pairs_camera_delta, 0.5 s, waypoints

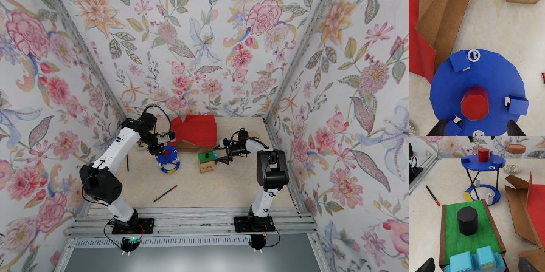R 69 106 865, -96 20 20, -3 -78 63, 76. L -231 74 828, 29 47 83, 32 77 -55, 56. Camera 881, 0 -63 -78

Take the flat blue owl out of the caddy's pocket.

R: position x=+0 y=+1 z=+0 rotation rx=-0.2 ry=+0.0 rz=+0.0 grip=+1 | L: position x=+8 y=+15 z=-9 rotation rx=-6.8 ry=-21.1 rz=-22.3 grip=+1
